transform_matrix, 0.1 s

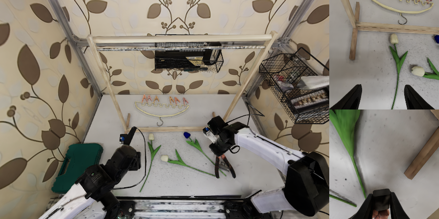R 260 -213 78, 14 -11 -98, 54 -82 17, 24. L 199 216 160, 68 -10 -73, -2 -99 12, 65. Camera -58 63 802, 64 1 -77, 1 -100 0
right matrix: 0.827 0.544 0.143 0.260 0.559 -0.822 -0.105 -0.213 0.060 0.167 -0.984 0.078; gripper: 0.024
left matrix: 0.737 -0.018 0.676 0.199 0.070 -0.992 -0.103 0.216 0.672 0.123 -0.730 0.160; gripper: 0.065

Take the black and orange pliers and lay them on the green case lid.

right matrix: 0.936 0.327 0.127 0.270 0.345 -0.926 -0.155 -0.144 0.067 0.189 -0.980 0.099; gripper: 0.000
left matrix: 0.788 0.010 0.616 0.168 0.058 -0.997 -0.058 0.190 0.613 0.082 -0.786 0.164; gripper: 0.056
